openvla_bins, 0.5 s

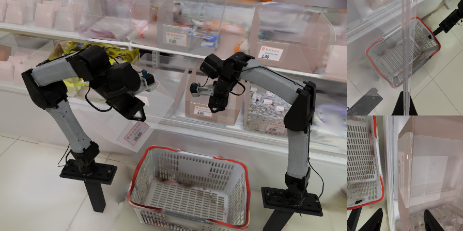R 169 -44 987, -9 48 87, 22 -85 48, 60. L -100 7 764, 49 51 71, 61 38 -69, 3. Camera 1118, 4 -76 -64

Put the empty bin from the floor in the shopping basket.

128 128 128 128 128 128 162 119 183 114 129 151 195 0
